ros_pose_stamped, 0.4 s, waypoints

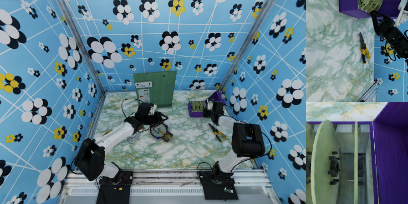R 444 -341 85, 75 -2 -66, -3 -100 0, 19. L 291 3 207, 31 -82 -48, 0 -51 86, 44. Camera -129 66 893, 64 1 -77, 0 -100 -2
right_pose: {position: {x: 0.4444, y: -0.3413, z: 0.0854}, orientation: {x: 0.911, y: -0.016, z: 0.411, w: 0.004}}
right_gripper: {position: 0.0195}
left_pose: {position: {x: 0.2911, y: 0.0027, z: 0.2075}, orientation: {x: 0.858, y: 0.078, z: 0.134, w: 0.490}}
left_gripper: {position: 0.0440}

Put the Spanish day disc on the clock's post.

right_pose: {position: {x: 0.4559, y: -0.3417, z: 0.0889}, orientation: {x: 0.907, y: -0.013, z: 0.421, w: 0.005}}
right_gripper: {position: 0.0197}
left_pose: {position: {x: 0.2910, y: 0.0026, z: 0.2071}, orientation: {x: 0.859, y: 0.080, z: 0.135, w: 0.487}}
left_gripper: {position: 0.0442}
